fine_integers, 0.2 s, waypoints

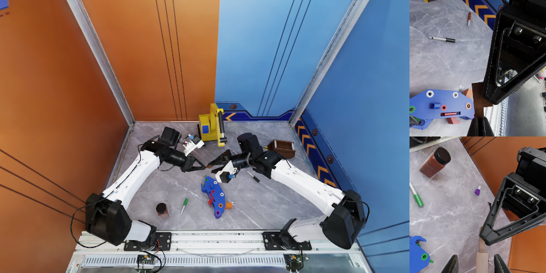R 230 22 252, 3 89 -45, 54 36 76, 35. L 234 65 250, -7 -87 -49, -75 -28 61, 7. Camera -128 55 874, 65 0 -76, 0 -100 0
23045,2235,25184,-7117,-23616,-14736,3460,23408,6515,25047,19041,-9069,4354,678

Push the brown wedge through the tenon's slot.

23537,2380,25635,-7184,-23710,-14892,3518,23397,6519,25045,19044,-9065,4346,0
